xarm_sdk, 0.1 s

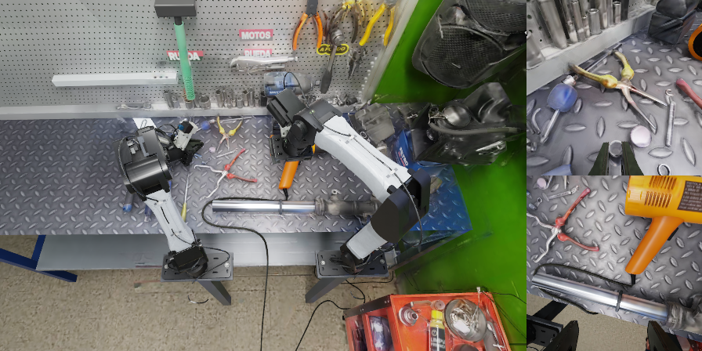R 254 -29 215, 22 18 -96, 17 -97 -14, 59. L 418 249 45, 60 -68 -42, -75 -66 1, 12. Camera -196 45 949, 47 -2 -88, -2 -100 1
right.set_servo_cartesian([254.1, -28.8, 215.2, -171.7, -14.1, 8.0])
right.set_gripper_position(544)
left.set_servo_cartesian([418.5, 249.4, 45.1, 178.5, -64.9, -47.3])
left.set_gripper_position(109)

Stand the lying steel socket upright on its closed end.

right.set_servo_cartesian([254.3, -28.7, 215.2, -171.6, -14.1, 8.0])
right.set_gripper_position(555)
left.set_servo_cartesian([416.3, 248.3, 42.9, 176.6, -65.3, -45.5])
left.set_gripper_position(0)
